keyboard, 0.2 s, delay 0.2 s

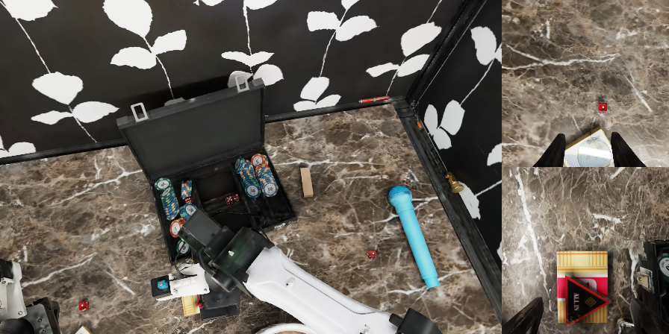R -90 710 112, -38 92 -10, -22 1 98, 86. L -366 644 58, -17 89 43, 94 0 35, 45. Camera 766, 0 88 48, 100 0 0

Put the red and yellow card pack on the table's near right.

R> a1 f6 s1 L> x1
